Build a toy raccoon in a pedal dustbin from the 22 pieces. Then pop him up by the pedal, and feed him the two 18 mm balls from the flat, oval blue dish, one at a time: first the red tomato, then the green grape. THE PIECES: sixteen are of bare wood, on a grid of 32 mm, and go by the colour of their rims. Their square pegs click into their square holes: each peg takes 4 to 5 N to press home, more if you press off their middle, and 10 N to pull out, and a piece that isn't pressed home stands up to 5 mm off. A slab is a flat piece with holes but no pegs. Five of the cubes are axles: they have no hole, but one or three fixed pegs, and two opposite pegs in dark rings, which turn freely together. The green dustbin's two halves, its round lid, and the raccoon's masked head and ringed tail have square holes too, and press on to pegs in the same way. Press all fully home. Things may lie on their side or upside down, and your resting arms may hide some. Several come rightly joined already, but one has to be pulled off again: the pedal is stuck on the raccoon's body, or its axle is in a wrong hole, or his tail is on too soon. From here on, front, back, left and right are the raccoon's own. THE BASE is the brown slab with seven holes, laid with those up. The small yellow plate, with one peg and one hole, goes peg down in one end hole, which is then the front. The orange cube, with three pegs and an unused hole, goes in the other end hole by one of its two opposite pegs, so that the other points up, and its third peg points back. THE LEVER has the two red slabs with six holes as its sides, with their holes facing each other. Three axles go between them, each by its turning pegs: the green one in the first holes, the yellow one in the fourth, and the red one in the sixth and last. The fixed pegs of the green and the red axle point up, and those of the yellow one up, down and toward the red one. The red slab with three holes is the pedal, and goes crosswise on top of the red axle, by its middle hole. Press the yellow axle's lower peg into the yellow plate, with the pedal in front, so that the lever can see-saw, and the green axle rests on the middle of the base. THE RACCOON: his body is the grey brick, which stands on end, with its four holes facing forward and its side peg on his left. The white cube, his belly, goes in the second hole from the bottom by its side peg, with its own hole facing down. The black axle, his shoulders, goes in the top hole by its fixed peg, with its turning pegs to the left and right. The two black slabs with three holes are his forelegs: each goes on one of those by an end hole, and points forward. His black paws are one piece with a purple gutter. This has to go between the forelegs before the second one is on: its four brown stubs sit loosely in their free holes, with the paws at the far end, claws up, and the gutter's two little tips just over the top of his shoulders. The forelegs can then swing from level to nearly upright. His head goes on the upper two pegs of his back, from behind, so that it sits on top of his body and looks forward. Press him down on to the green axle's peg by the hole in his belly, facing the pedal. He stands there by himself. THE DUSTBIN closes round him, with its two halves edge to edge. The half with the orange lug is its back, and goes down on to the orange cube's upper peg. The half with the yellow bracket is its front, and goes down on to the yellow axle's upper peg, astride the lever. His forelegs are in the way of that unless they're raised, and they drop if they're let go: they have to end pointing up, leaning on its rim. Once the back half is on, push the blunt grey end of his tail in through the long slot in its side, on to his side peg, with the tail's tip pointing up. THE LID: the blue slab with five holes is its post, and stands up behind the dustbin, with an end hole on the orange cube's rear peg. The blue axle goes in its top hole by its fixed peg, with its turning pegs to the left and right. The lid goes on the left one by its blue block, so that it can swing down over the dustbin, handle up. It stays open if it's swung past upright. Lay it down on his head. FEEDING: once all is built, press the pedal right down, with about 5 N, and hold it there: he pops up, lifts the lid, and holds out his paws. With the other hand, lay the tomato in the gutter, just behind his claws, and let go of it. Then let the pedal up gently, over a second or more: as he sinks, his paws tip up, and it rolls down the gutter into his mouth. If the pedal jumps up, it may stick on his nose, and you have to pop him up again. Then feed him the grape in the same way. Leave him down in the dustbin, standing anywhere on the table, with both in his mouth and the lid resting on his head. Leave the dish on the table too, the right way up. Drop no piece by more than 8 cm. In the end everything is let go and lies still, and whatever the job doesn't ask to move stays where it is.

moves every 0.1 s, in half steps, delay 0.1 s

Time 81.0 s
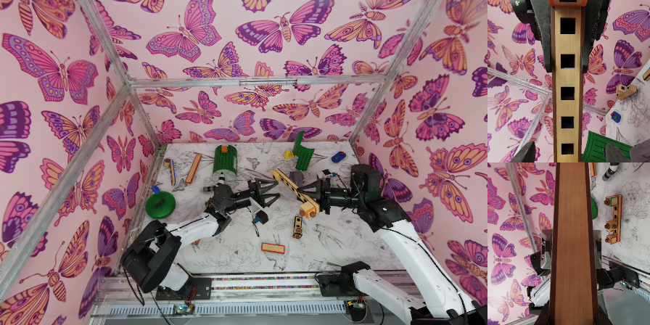C552 R540647337409530527523594474031 L528654346597486521520594472057

hold
hold
hold
hold
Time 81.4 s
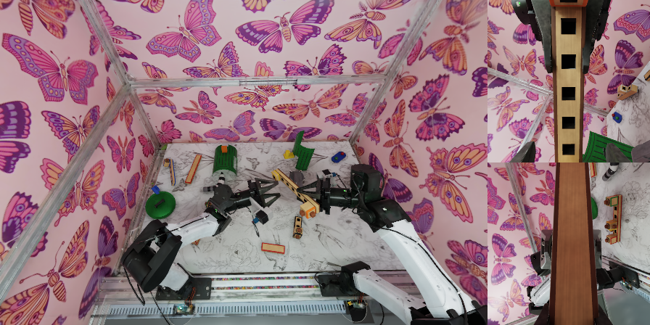C552 R540647337409530527523594474031 L528654346597485521521594473057

L519494500
L532488501499498498500
L534488502
L529494506
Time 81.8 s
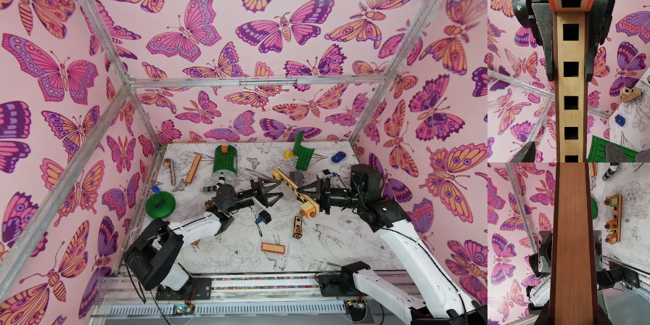C552 R540647337409530527523594474031 L531652345596483520522594474057

L524502511
L522504510
L521506508
L514508506
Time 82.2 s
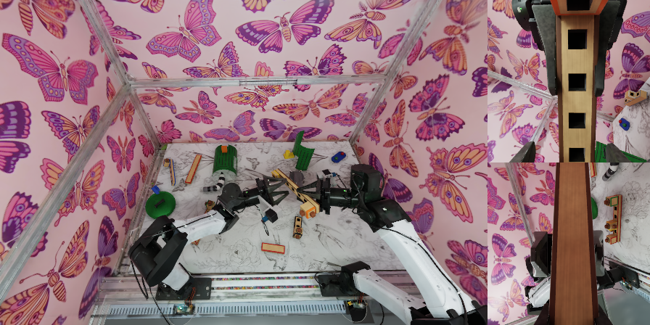C552 R540647337409530527523594474031 L535650346596482521523594475057

L515508508
L515508508
L519508507
L516508504
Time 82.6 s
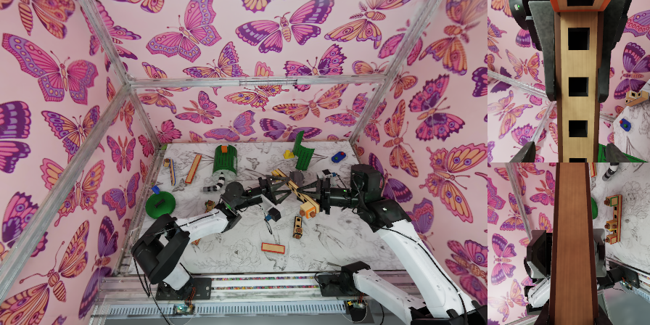C552 R540647337409530527523594474031 L537650347596482522523594475057

L509510503
L503510503
L503510503
L503510503
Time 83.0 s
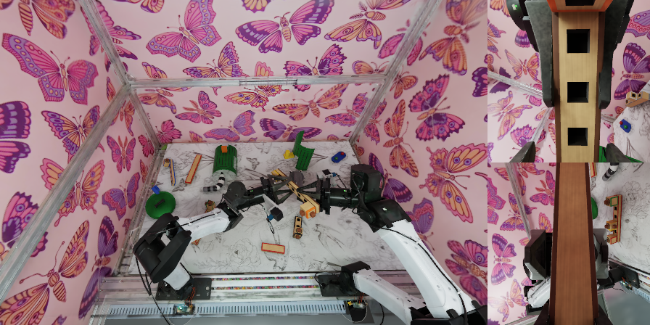C552 R540647337409530527523594474031 L538650347596483522523594475057

L503510503
L503510503
L502508501
L501508502
L500504500
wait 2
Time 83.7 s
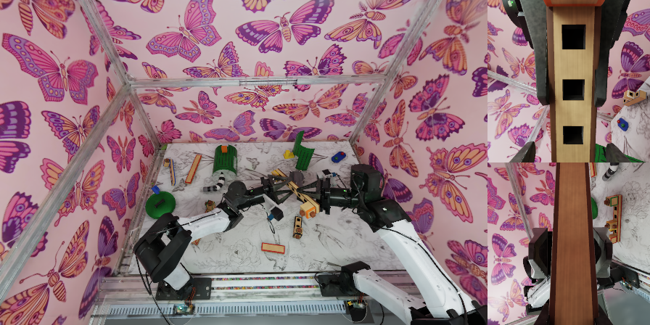C552 R540647337409530527523594474031 L539651347596484522522594474057

hold
hold
L500500500500500500460
L500500500500500500460
L500498500500500500462
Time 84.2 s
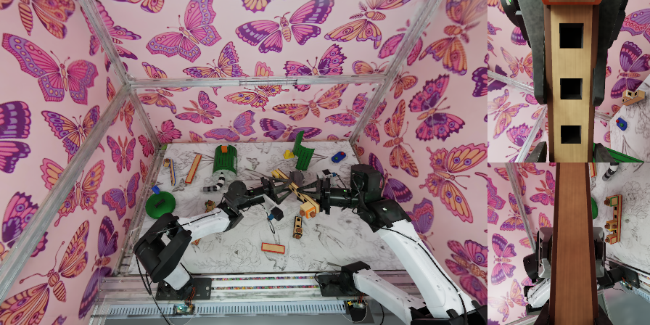C552 R540647337409530527523594474031 L539651347596484522521594473039

L500498500500500500470
L500498500500500500470
L500500500500500500470
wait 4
R500500500500500500527
R500500500500500500527
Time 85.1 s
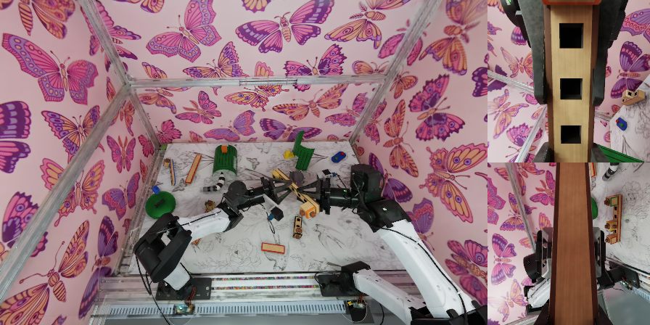C552 R540647337409530527523594474032 L539651347596484522521594473031

R500500500500500500524
L499496498
L499494498
L499494498
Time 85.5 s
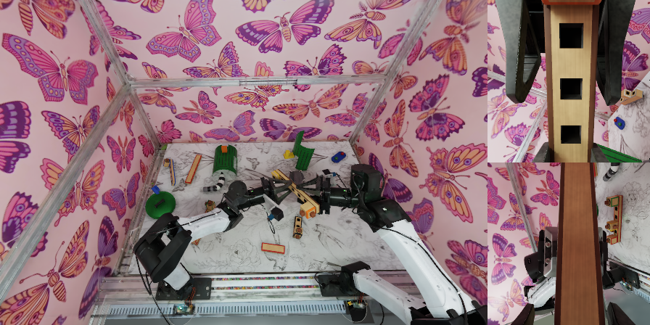C552 R540647338409530527523594474057 L539652347596485522520594473031

L499494498
L499494498
L498494499
L498494501
L498494501
L498494501
L498494501
L498494501
L498494501
L498494501
L498494499
L500494500
L500496500
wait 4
R529494493499502498500
R557488489
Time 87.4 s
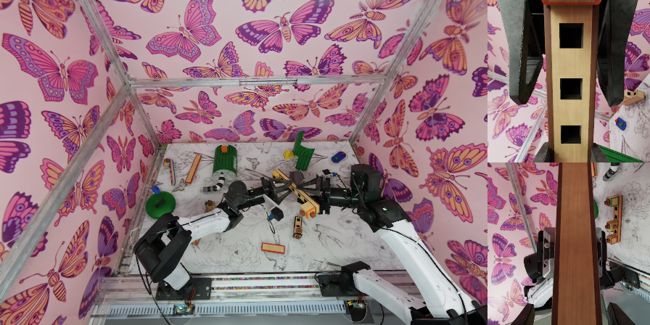C552 R540648337409530527523594474057 L539651347596485522521594473031

R570494495510506484500
R564500497522504475500
R545522503526502463500
R539540511526502456500
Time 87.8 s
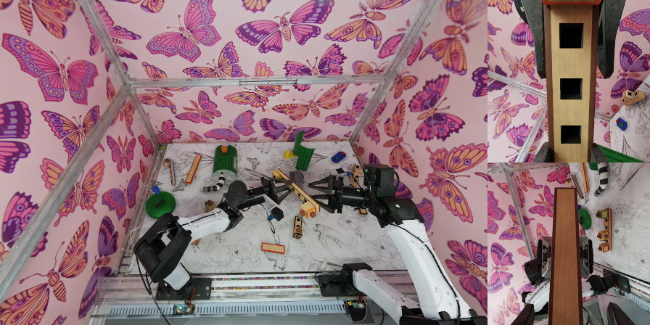C552 R550647339412534534526593474057 L539651347596484522521594473031

R538546522528504449500 L500502500
R540544530530506447500
R545540532531506444500 L501516518494496506490
R547538532531506444500 L502532535485494511490
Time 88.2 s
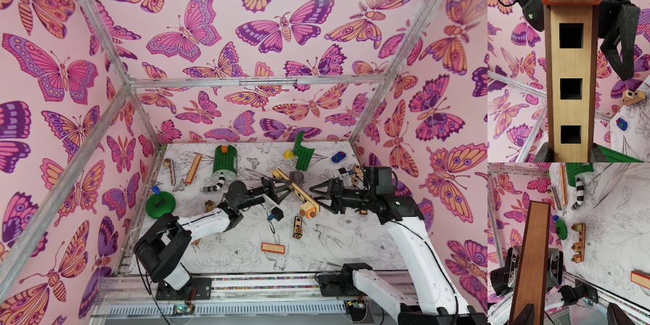C552 R555655341422549539546587484057 L539651347596484522521594473031

R552536532529504443500 L508554552473490521490
R554534532528504441500 L507578565463486528490
R555534529526502440500 L505594570454484533490
R556530527525500438500 L500604567450482536490
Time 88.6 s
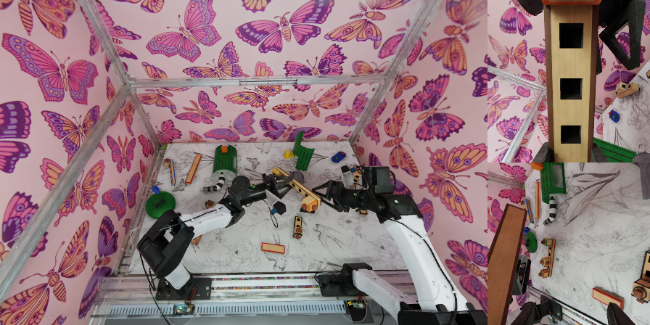C552 R562662345436561546566574493057 L541655354596493527516593467031

R558528524521498439500 L493610561448482537490
R559526524519498438500 L488612556447482539490
R561522521517496438500 L482612550447482539490
R560518519517496440500 L477612542447482539490
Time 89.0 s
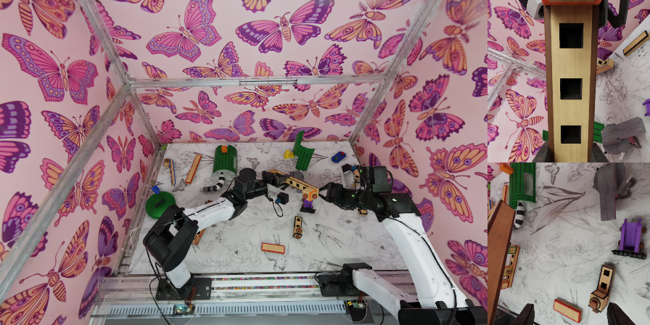C552 R569668348454572551584554499057 L541666363593514535506586450031

R559512515516494443500 L471612534447482539490
R557508514513494446500 L466612527447482539490
R552508511510494449500 L458610521447482539490
R547506511508494451500 L455608516447482537490
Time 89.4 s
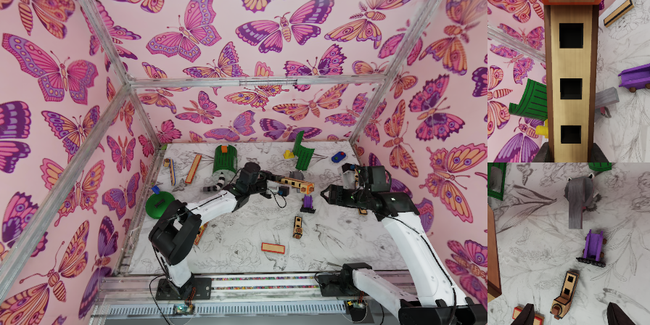C552 R576671349471579554595532504057 L538678370585536538498575434031

R542502508507494456500 L448604508447482537490
R540498507507496460500 L446602500447482539490
R537498505504498465500 L441596491449482539490
R533498505503498470500 L437592486449482539490
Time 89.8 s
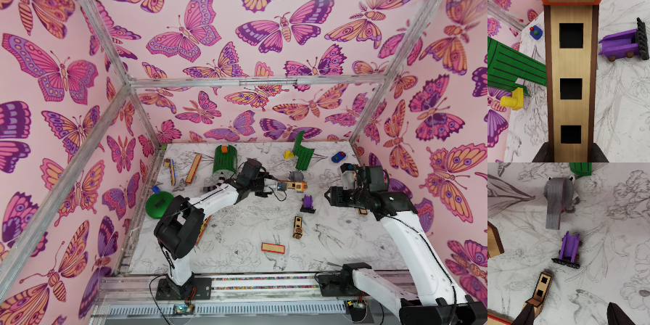C552 R581673350483582555599515508057 L532690374574557536494559419031

R528496504503498474500 L431590479447482539490
R525494505502498479500 L428586476447482539490
R518492503503498482500 L426578468447482539490
R514492504502500487500 L425574460449484539490
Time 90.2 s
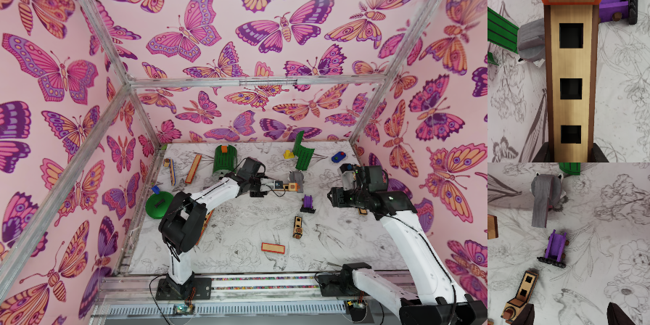C552 R584673350490583555599506509057 L525698375561573531493544410031

R509490503503500491500 L428566455450484536490
R507490502502500493500 L427560453452486535490
R505490503503500495500 L430554450456486532490
R505490503503500495500 L433550451457488530490
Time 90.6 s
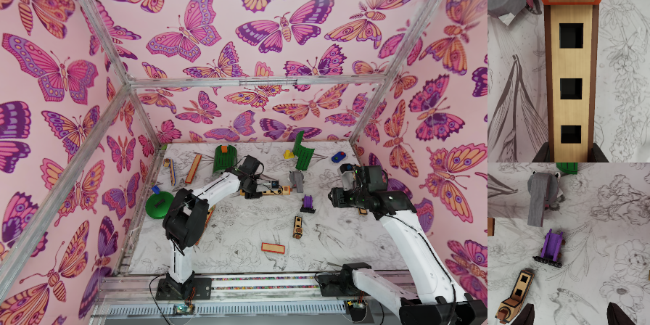C552 R585674350492583555599503510057 L517705373547586521495526404031

R505488503503500495500 L439550450460490527490
R505488503503502495500 L446548454463492524490
R505488503 L456540457468494520490
R506488505503502495500 L463538461474494516490
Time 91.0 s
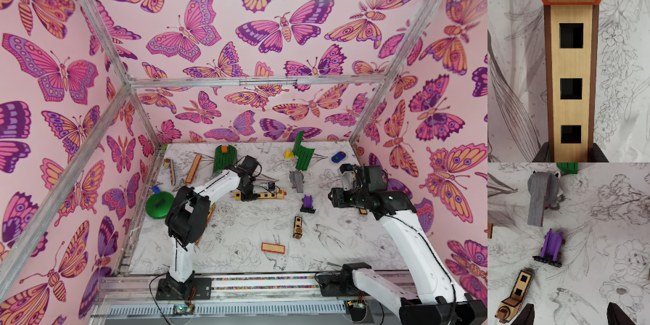C552 R585674350492583555599503510057 L510710370535593511498512401031

R506488505503502495500 L471534465477494513490
R506488505 L471532467478496511490
R506488505503502495500 L473534466478496511490
R505488503503502495500 L474530468480496508490
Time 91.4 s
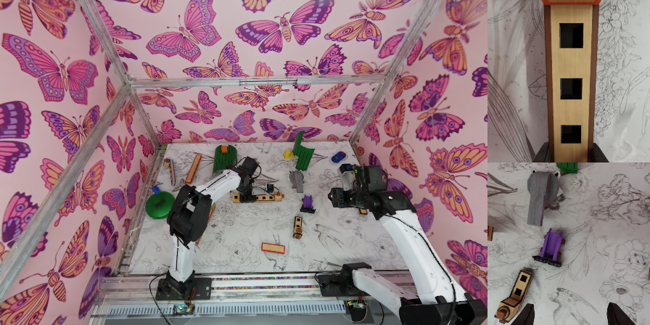C552 R585674350492583555599502510057 L508713368531595508499508400031

R505488503503500495500 L476532468480496508490
R505488503503500495500 L475532466480496508490
R506488505503502495500 L474536464480498510490
R506486505505502494500 L474534464480498508490
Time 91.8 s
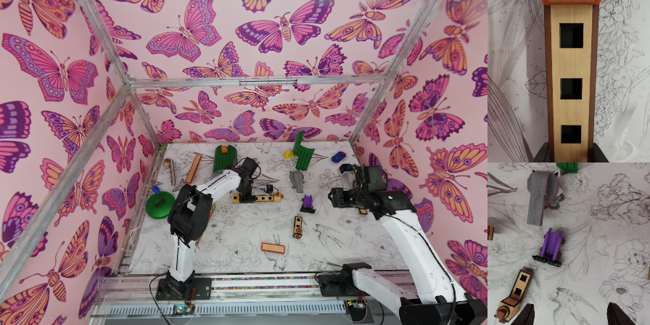C552 R585674350492583555599502510057 L507714368530595507500507400031

R506486505505502496500 L475530466481498508490
R506486505 L477528465481498508490
R506486505 L477528465481498508490
R506486505 L478528463481498508490
R506486505 L478528463481498508490
R506488505 L478528463481498506490
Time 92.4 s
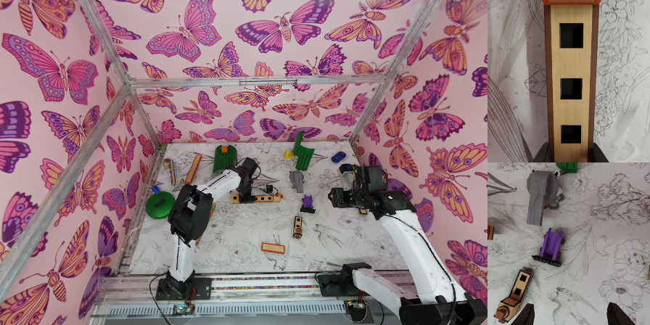C552 R585674350493583555599502510057 L507715369529596507500507400031

R503488503 L478528463481498506490
R503490503 L478528463481500506490
R501490502 L481526464481500506490
R501490502 L481526464481498506490
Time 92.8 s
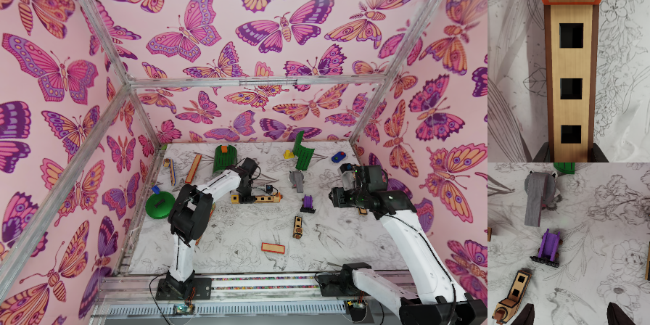C552 R586674350494583555600501510057 L506715368529596507501507400031

R501490502 L481526464481500506490
R501492502 L481526464481500506490
R501492502 L481526464481500506490
R501492502 L479526465481498506490
R501492502 L481524464481500506490
R501492502 L481522466483500505490
R501492502 L484520469485500505490
R499492502 L487518471485500505490
